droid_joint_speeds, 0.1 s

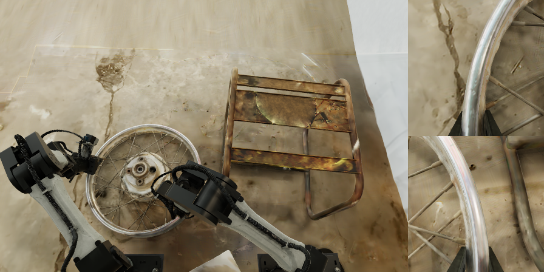R joints 59 157 73 1 32 75, 271 45 69, 51 -19 -84, -31 -95 2, 21. L joints 40 167 93 -1 31 54, 405 457 45, 50 -25 -83, -33 -94 9, 21. Camera 14 13 1059, 44 0 -90, 0 -100 -1

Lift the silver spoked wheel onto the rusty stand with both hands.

[0.02, -0.07, 0.02, -0.20, -0.04, 0.04, 1.00, 0.03, -0.11, -0.16, -0.03, 0.00, -0.02, 1.00]
